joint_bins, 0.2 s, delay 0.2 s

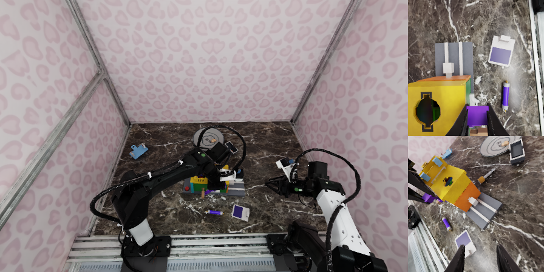R joints -18 51 36 -53 -55 -32, 206 -226 162, 43 72 -55, 57 -69 -45, 33. L joints -51 96 79 -53 17 40, 203 -21 148, -3 -43 -90, -100 7 0, 22. Camera -140 64 874, 66 -1 -75, -2 -100 0

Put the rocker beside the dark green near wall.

128 128 128 128 128 128 90 128 128 127 129 128 127 98
